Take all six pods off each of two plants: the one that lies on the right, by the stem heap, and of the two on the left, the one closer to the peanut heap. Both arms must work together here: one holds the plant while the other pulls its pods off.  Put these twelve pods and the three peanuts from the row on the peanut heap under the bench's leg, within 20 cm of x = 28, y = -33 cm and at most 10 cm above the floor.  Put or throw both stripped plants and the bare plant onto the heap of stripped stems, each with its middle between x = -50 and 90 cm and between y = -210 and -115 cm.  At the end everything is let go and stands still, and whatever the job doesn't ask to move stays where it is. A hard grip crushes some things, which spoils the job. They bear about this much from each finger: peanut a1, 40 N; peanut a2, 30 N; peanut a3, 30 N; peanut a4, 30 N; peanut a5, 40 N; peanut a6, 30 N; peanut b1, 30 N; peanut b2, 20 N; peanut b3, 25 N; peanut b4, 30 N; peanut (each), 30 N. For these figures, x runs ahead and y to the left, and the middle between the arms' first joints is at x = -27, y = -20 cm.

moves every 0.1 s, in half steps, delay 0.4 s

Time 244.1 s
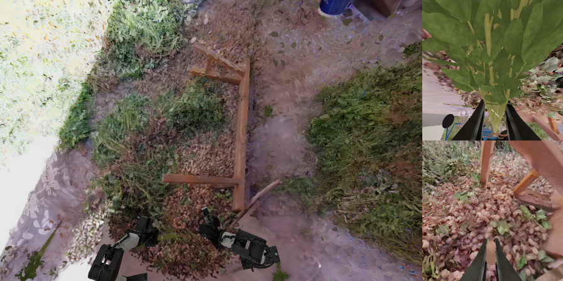C563 R491852309469561573591498540012 L423865277540591500497502600031

R482484599528486520500
R480478600528486521500
R473472575526488519500
R473486559522488515500
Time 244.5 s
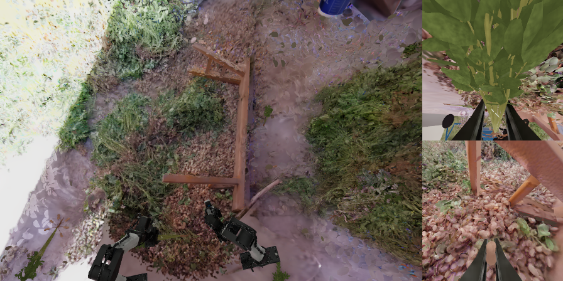C563 R494858322465555576590498543012 L423865277540591500497502600031

R470498551519488512500
R472500545517490510500
R479504542515494510500
R480502536515496510500
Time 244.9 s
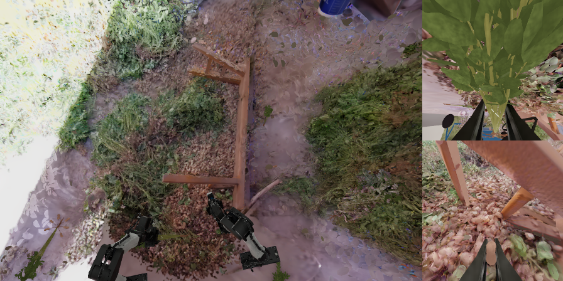C563 R496859334462549578590500543012 L423865277540591500497502600031

R476504535515496510500
R480504532515496508500
R484498530515496508500
R486496529515498508500
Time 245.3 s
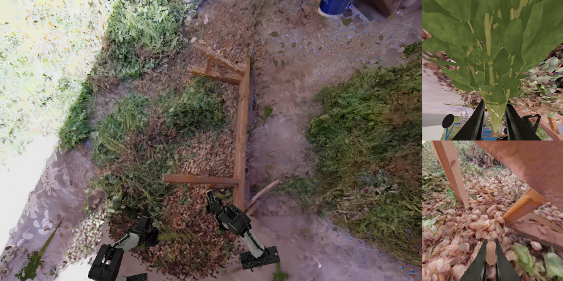C563 R494863339459548578589500547012 L423865277540591500497502600031

R484496528515498510500
R484498528515498510500
R486498529515498508500
R489494525513498508500
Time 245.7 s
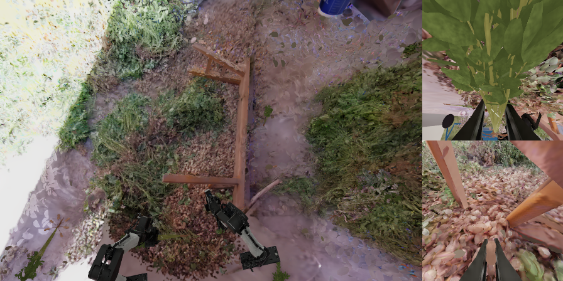C563 R492866340458547578588500547012 L423865277540591500497502600031

R489488523513498508500
R492486519513498508500
R492488517513498508500
R492488517513498508500
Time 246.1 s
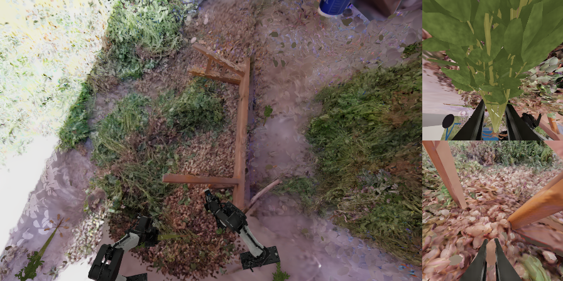C563 R491868342458547578588500547012 L423865277540591500497502600031

R492488517513498508500
R492486517513498508500
R492482513511498507500
R493480511509498507500
R493484507507498507500
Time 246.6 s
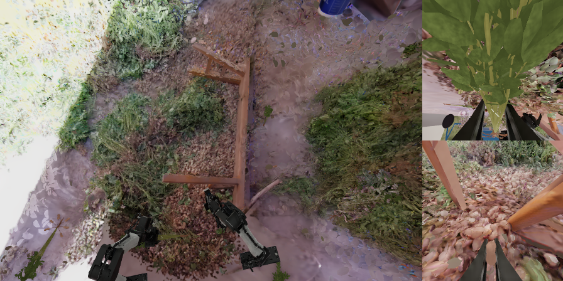C563 R491868343458546578588500547012 L423865277540591500497502600031

R496490503
hold
hold
R502504498
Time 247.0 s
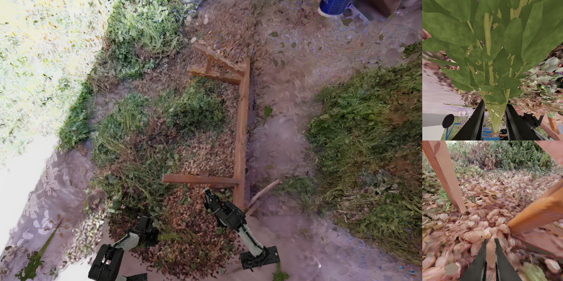C563 R490867344457542580588500548012 L423865277540591500497502600031

R502504498
R502504498
R502504498
R502504498
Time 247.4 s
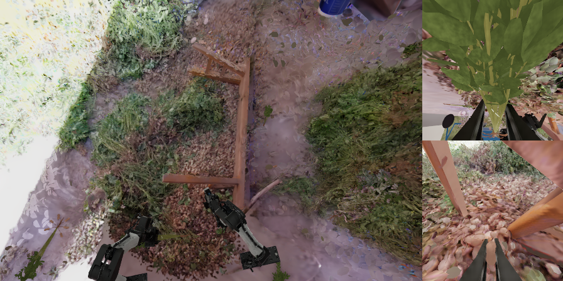C563 R490866345455540580587500549012 L423865277540591500497502600031

R502504498
R502504498
R502504498
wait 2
R500502498498500498520
R500502498498500498520
R505494493498500498512
R507486489
R513464475
R516440466
R503414460500504502500
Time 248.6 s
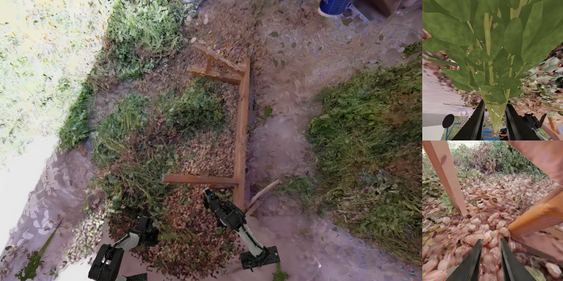C563 R490866345455540580587500549031 L423865277540591500497502600031

R489402460498508504500
R470414448490516501500
R469434440480522498500
R476454435473530493500
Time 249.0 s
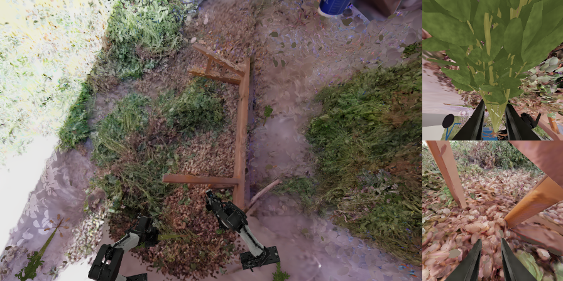C563 R494865340457544579587499549032 L423865277541591500497502600031

R481466439467534488500
R483464442467538488500
R485464440467540486500
R490468432468540484500
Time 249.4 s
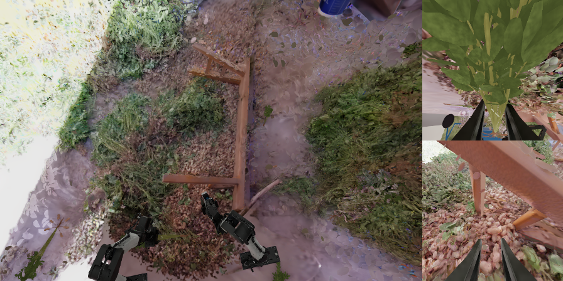C563 R486851332456545578588504548032 L423865277541591500497502600031

R495472429468540482500
R497472425468540482500
R499470425468540482500
R499476423468540480500
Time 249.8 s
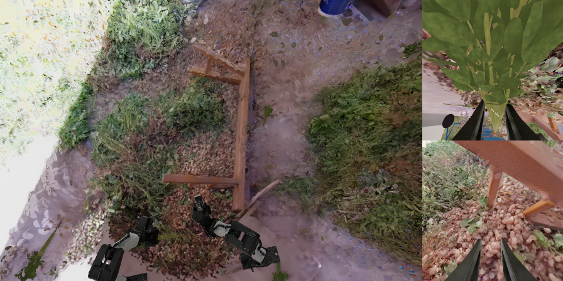C563 R477845323465558573593508537032 L423865277541591500497502600031

R503492422469540476500
R510512417467540470500
R516520417467536470500
R528516437475530473500
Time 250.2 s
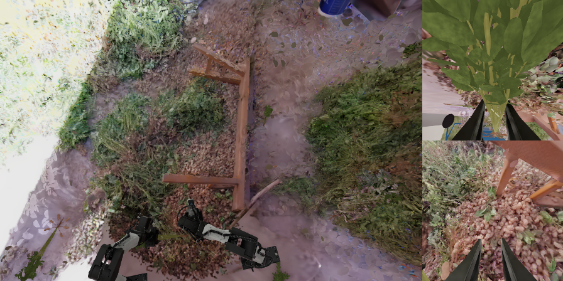C563 R467839312475571566596513523032 L423865277541591500497502600031

R529512443477526475500
R526510449479522477500
R516508448480520479500
R516506448482516480500
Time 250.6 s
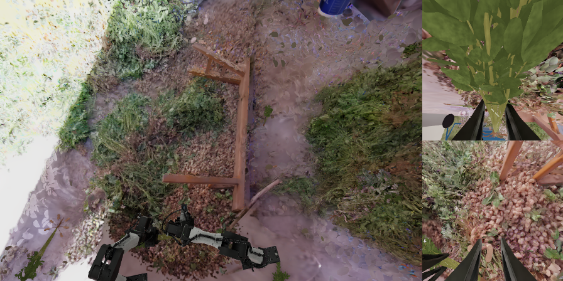C563 R459838302487581557599511507032 L423865277541591500497502600031

R523504458488512482500
R526504467490510483500
R528504471492510481500
R520502472492508483500
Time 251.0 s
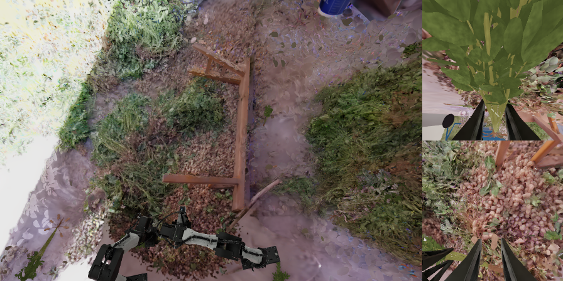C563 R457840296495587549600508497032 L423865277541591500497502600031

R520502470492508483500
R522500468492506483500
R522500470494506483500
R525500475496504483500
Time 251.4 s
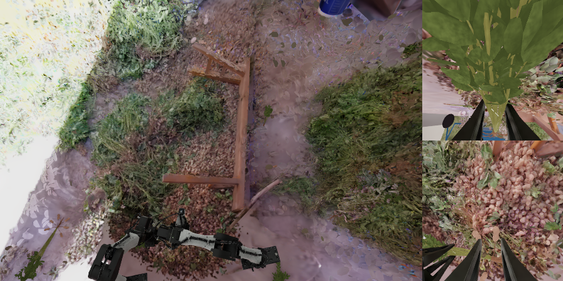C563 R456840293498589545600506492032 L423865277541591500497502600031

R527500479498504484500
R530498484498504484500
R528498487500502484500
R528496487500502486500
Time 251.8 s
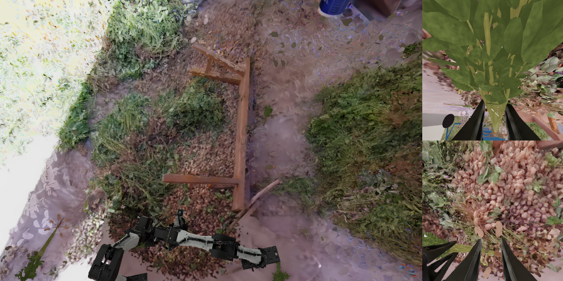C563 R454841291500591541599505489032 L423865277541591500497502600031

R528498487500502486500
R526498489500500486500
R521498492501500488500
R516498498501500492500
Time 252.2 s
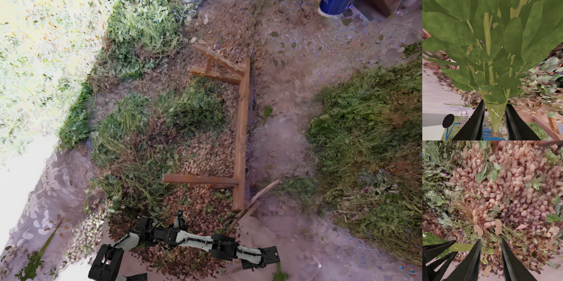C563 R454841290501591540599504488032 L423865277541591500497502600031

R512498501503500494500
R507498505
R503498504
R502498504
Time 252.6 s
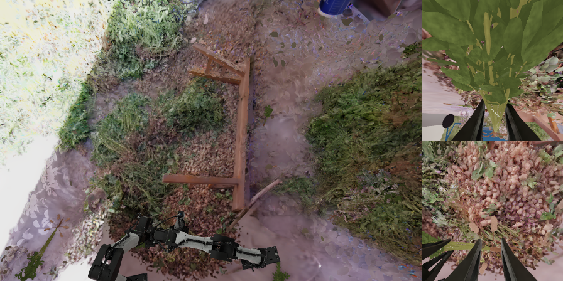C563 R456841288505592540599500488032 L423865277541591500497502600031

R502498504
hold
hold
hold
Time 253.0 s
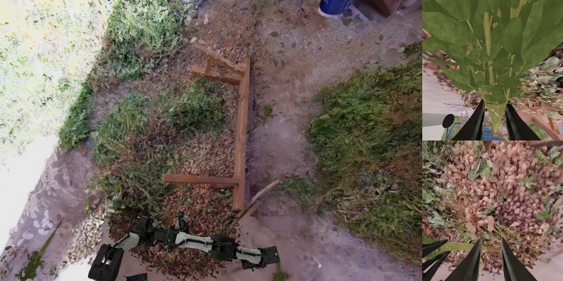C563 R457841288507592540599498488032 L423865277541591500497502600031

hold
hold
R500510504
R499520506
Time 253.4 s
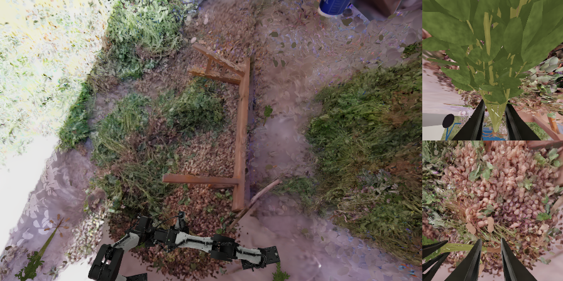C563 R457841288507591541599498488032 L423865277541591500497502600031

R500544516498498500500
R501566524
R499574526498496502495
R498574530498496502495
R493556527
R489540523500496504500
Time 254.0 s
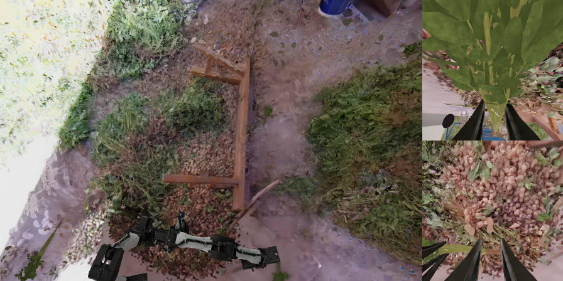C563 R458843288507591541599498488032 L423865277541591500497502600031

R490530515
R493524511
R497520510
R499518510
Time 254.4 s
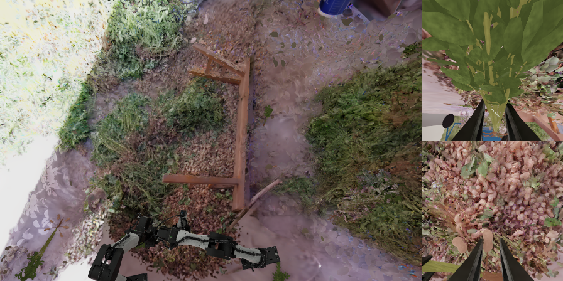C563 R459851291508591540599496488027 L423865277541591500497502600031

R501516508498498500495
R501516508498498500495
R503516508498498500494
R501514508498500500494
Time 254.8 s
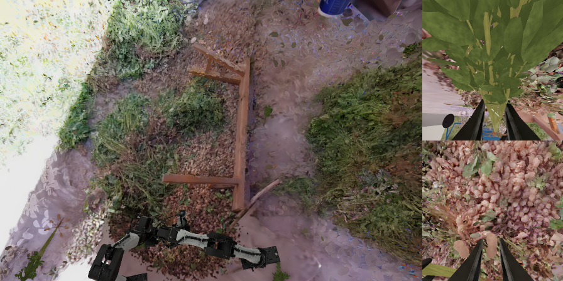C563 R458853292506591541599498489027 L423865277541591500497502600031

R500510504498500500494
R496504500498500502494
R496498498498498502494
R497496496
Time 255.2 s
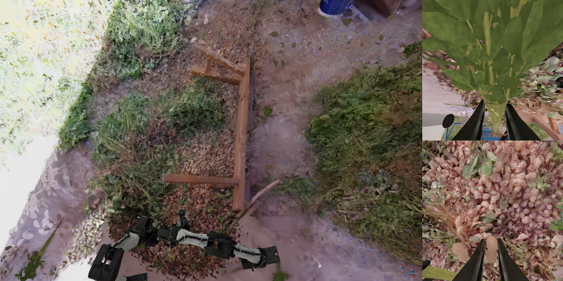C563 R458854293506591541599498490020 L423865277541591500497502600031

R497496496
R497496496
R496496498
R498496502
